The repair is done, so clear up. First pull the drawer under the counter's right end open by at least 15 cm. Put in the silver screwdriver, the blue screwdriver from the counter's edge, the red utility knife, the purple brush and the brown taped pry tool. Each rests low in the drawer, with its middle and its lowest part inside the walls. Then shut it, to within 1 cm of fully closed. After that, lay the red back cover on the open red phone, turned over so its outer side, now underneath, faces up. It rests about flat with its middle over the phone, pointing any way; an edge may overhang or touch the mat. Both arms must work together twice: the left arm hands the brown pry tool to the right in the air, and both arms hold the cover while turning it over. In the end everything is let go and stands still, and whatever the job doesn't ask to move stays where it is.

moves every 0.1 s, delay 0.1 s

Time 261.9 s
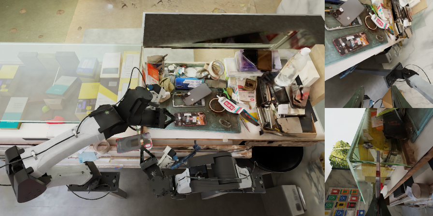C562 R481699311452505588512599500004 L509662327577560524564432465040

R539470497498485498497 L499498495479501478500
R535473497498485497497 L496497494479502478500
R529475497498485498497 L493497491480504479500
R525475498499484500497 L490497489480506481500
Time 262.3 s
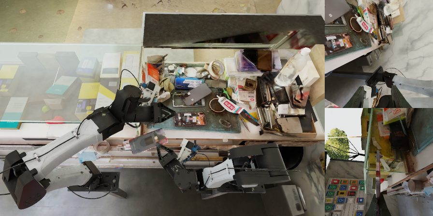C562 R497689311441510580516599500004 L510659330590540519543413476040

R520476499499483501497 L487498487481508482500
R518478498499482501497 L485498485482509483500
R514477497499480502497 L482500482483511485505
R512476497499479503497 L480501480484512486505
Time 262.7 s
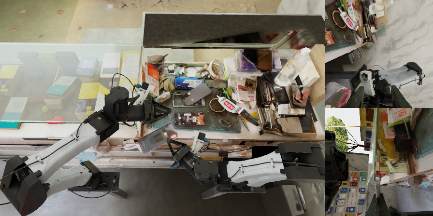C562 R507682313431512572517599500004 L506656330597520511521404485041

R509477496499477504497 L478504477485513488500
R507477494500476504497 L476506475486514490500
R504479492500474504497 L479509476487513494500
R502479490500473504497 L482509478489512497500
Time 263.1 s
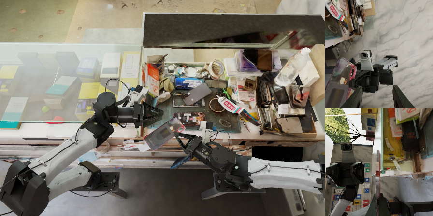C562 R514674317420510559512599500004 L499654325600503499503400492044

R500478488500473504497 L485509480491510498500
R498474487500472505497 L485508482493509498500
R497467487500472507497 L489508486494506499500
R498462487501471509497 L493508490494504500500
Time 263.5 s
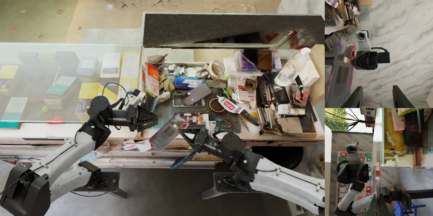C562 R517672319412511546511599498004 L496655321600500492499400496044

R499461487501471509497 L495507493496503501500
R500461486501470509497 L496506495497501501500
R499466486500472507497 L496506496
R500470485499475506497 L497506497
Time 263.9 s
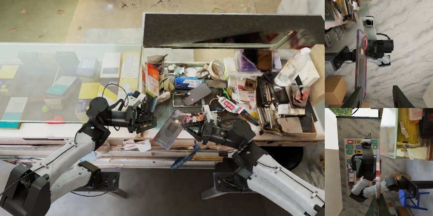C562 R519664320404503527503600500004 L495655320599499489499400498044

R499476485500481504497 L497506498
R498480487501487503497 L499504499
R498483491502492503497
R499484496502496503497
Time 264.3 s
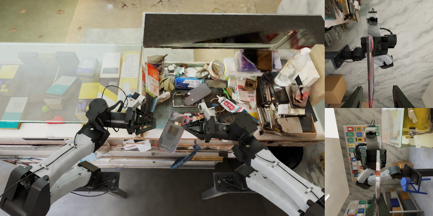C562 R519662317401502512502600497004 L494656319599500489500400500044

R499484498502497502497
R499486500
R499488500
R500494500
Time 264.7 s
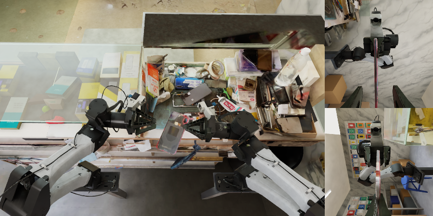C562 R519659317400500509500600499004 L494656319599500489500400500044

R500498500
hold
hold
hold
hold
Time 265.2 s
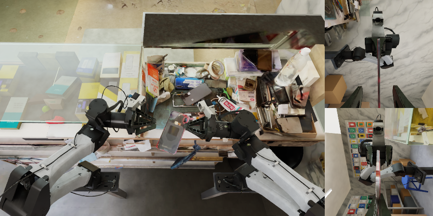C562 R519658316400500508500600499004 L494656319599500489500400500044

L508500499
L517500498
L524499498
L528498501
L525494504501497499500
